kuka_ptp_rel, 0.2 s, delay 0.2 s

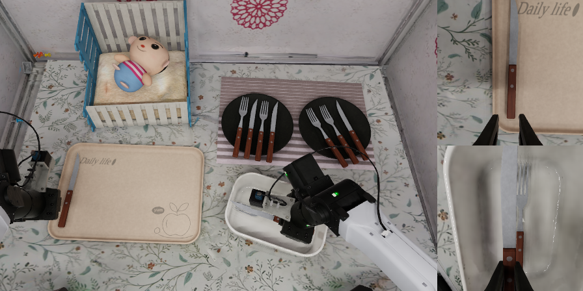R joints 27 75 50 -55 -8 -42, 200 -176 89, 10 20 -98, 94 -33 3, 13. L joints 20 73 45 -46 6 19, 244 372 81, 30 0 -95, -2 -100 -1, 24. Camera 5 0 858, 45 -3 -89, -1 -100 3

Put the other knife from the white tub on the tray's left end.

R: PTP_REL {A1 -0.22, A2 0.71, A3 4.12, A4 -2.32, A5 -1.05, A6 1.80}
R: GRIP(0.0)
L: PTP_REL {A1 -1.05, A2 -0.33, A3 -0.42, A4 2.26, A5 1.86, A6 -3.49}
L: GRIP(31.0)
